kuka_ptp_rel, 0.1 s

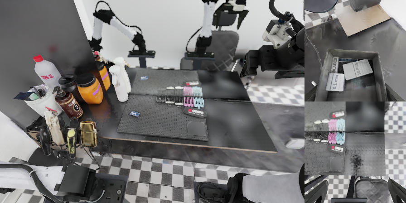R joints -13 77 98 -84 -5 -10, 275 -277 307, 47 -1 -88, -2 -100 0, 92. L joints 97 145 84 -14 41 -72, 55 697 -110, 63 27 -73, 13 89 44, 82. Camera -79 -4 559, 68 10 -73, 9 -99 -5

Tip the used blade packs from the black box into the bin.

L: PTP_REL {A1 0.61, A2 3.64, A3 2.35, A4 0.81, A5 3.49, A6 -1.49}
L: GRIP(68.2)
